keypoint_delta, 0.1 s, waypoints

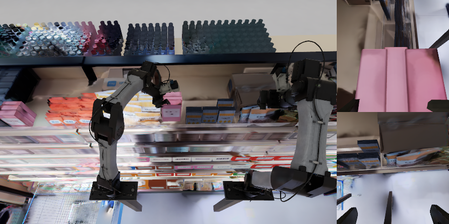R 385 618 428, 1 89 46, 100 1 -4, 92. L -9 779 560, 68 73 0, 1 -1 -100, 71. Camera 941, -2 84 53, 100 2 0

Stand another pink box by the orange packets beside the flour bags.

R500500500 L504522496501498503503498493
